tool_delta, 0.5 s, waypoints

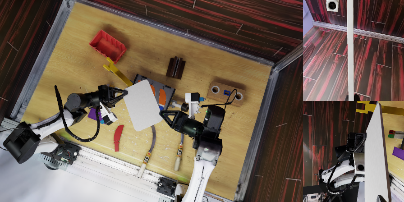R 49 1045 175, -82 33 47, 36 93 -1, 48. L -106 1144 277, 96 -26 12, 27 96 -10, 4. Camera 1469, 0 98 21, 100 0 0

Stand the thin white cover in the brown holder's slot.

R500501501501500500501 L508477501508504508496
